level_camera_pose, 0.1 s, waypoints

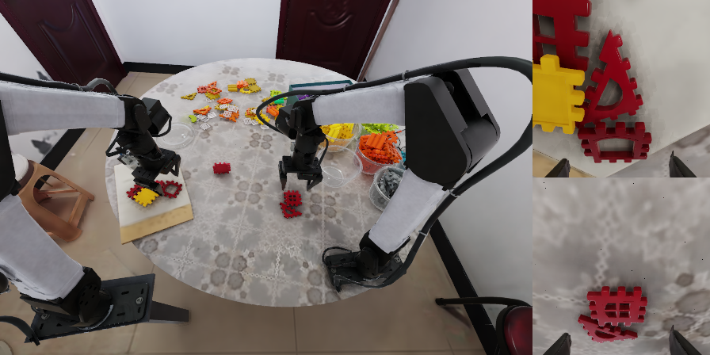R 127 513 339, 0 98 -18, 100 1 3, 70. L -247 522 339, 10 99 -3, 31 0 95, 69. Camera 563, 6 81 58, 100 -8 0
R532628335500598482600501503070 L438631335510599497531500595069

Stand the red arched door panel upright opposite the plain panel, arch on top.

L437633334508600497531501595069
